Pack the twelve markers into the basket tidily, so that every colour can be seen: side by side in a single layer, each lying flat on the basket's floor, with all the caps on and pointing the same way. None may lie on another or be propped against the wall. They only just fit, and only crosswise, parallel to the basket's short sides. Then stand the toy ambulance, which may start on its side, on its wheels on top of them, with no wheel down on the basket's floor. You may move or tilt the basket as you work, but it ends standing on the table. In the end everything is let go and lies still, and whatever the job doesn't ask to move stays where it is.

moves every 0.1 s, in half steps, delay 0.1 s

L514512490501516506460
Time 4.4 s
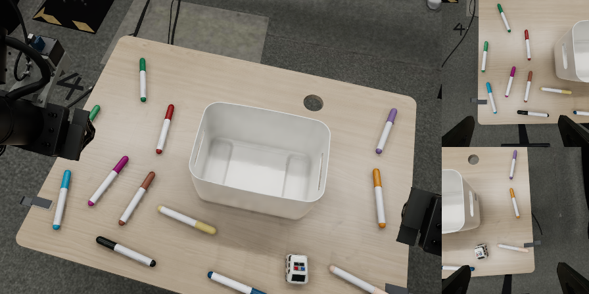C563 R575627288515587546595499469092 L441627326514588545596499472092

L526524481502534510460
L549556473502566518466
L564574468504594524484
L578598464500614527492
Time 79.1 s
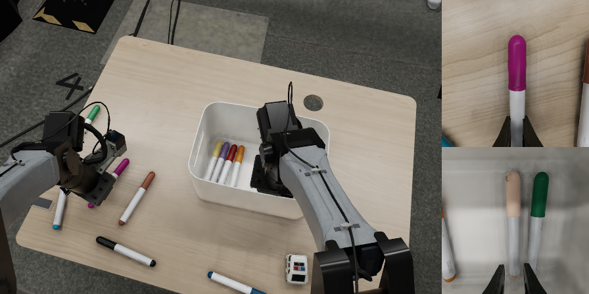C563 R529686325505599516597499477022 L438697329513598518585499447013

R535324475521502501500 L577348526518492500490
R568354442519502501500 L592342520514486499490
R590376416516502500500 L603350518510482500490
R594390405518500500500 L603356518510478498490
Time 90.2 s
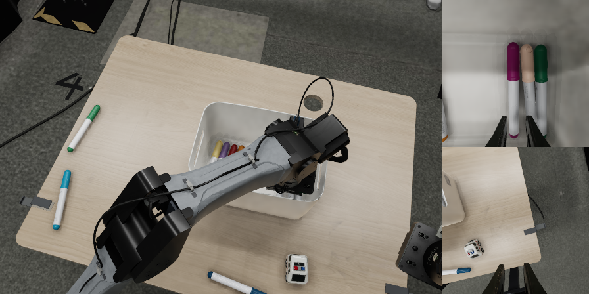C563 R575646281517593533588500453022 L534685328508597522598497478022

L478338470506530492500
L456358439504554499500
L432380401501584506500
L428384386503602503500
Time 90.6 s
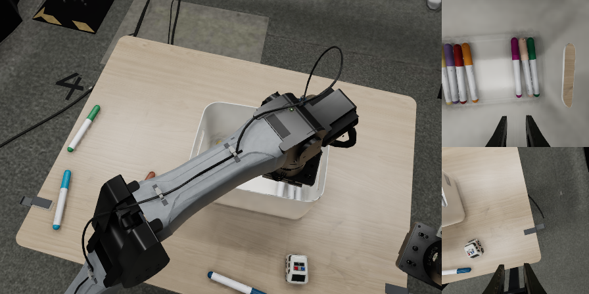C563 R575645281517593533588500453022 L529664320510598519592498461022

L423414375504620501500
L423446373504632501500
L424500379506640500500
L430538385506644499500
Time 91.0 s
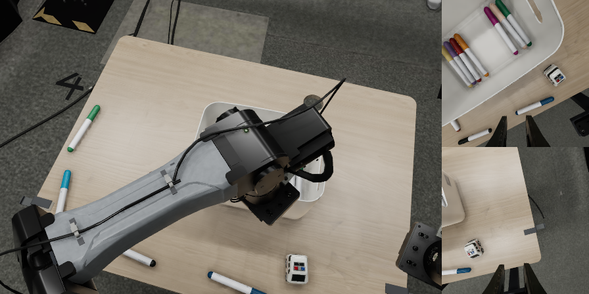C563 R575645281517593533588500453022 L517655301518598511554499416022

L433572395506636499500
L438588402507626494500
L448586416506608492500
L454580425504596493500
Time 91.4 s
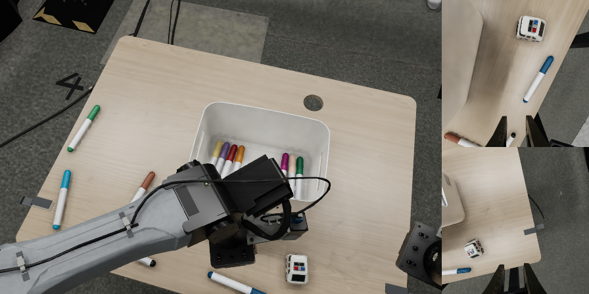C563 R575645281517593533588500453022 L507671286521598500496500400022

L470572446502574493500
L477570458499556496500
L487552472499534496500
L491536480497522497500
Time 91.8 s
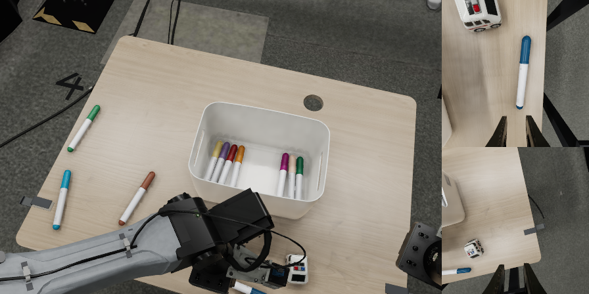C563 R575645281517593533588500453022 L504682280521598494467501406022

L491522490497512497500
L486514495498506499500
L486510495
L488508495
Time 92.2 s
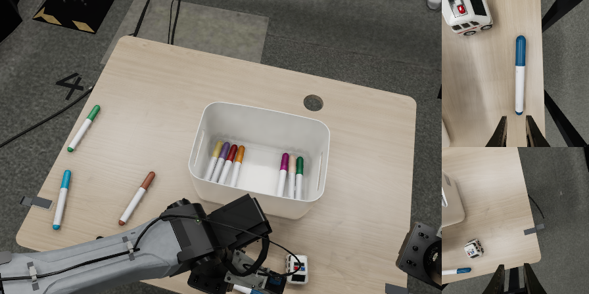C563 R575645281517593533588500453022 L504684279522597493464502407022

L490508494
L488508495
L488508495
L490508492
L490508492
L490508494
L488508495
L488508495
L490508494
L490508492
L490508492
L488508495
L488508495
L488508495
L490508492
L490508492
L493504496
L495502495
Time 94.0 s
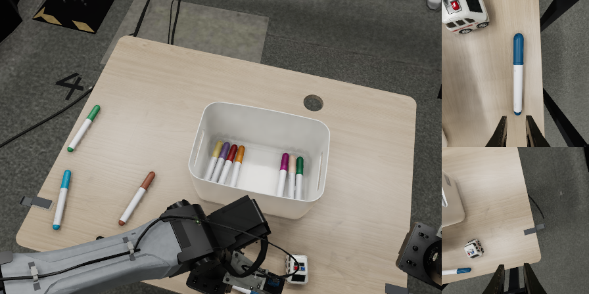C563 R575645281517593533588500453022 L503685279522597493463501407022

L495502495
L495502495
L495502495
L493502496
L495500497
L498496500
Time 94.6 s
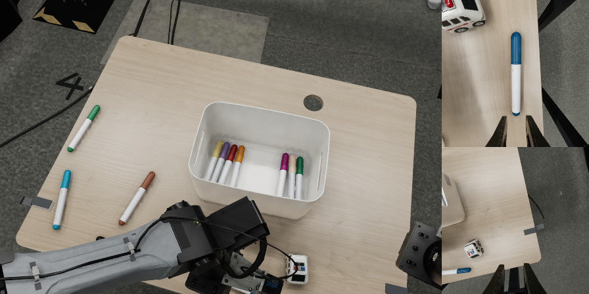C563 R575645281517593533588500453022 L503686278521597492462500407022

L500494500
L498494500
L506520499500500498518
L511548495500500498518
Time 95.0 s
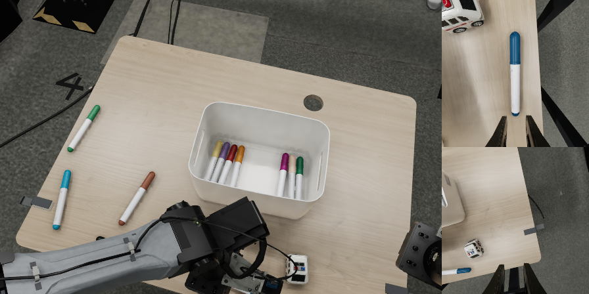C563 R575645281517593533588500453022 L504686279523597492462502408031

L508564490498500500509
L501572487495498505500
L499558488497498505500
L500546490
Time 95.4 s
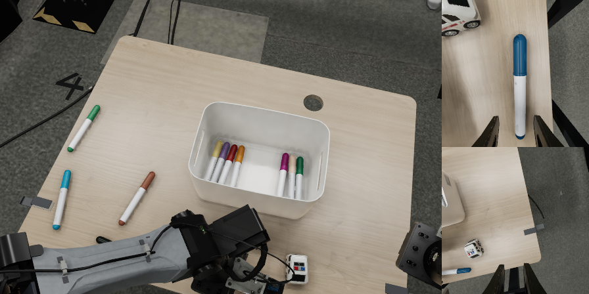C563 R575645281517593533588500453022 L506696279524597493461503408039

L498534490
L498528492
L497518495
L495512497
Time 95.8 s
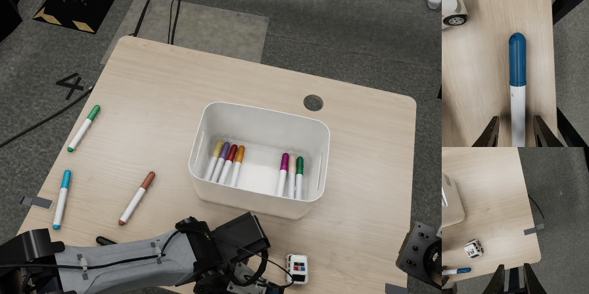C563 R575645281517593533588500453022 L506700278524597492461502408039

L495508497
L495508497
L495508497
L497506497
L497506497
L497506497
L497506497
L497506497
L498506499
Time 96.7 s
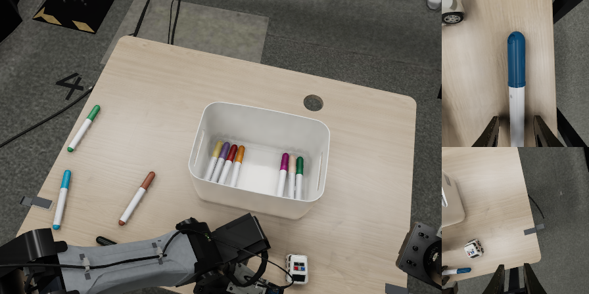C563 R575645281517593533588500453022 L506701277523597492462502408039

L498504500
L498504499
L498504499
L498504500
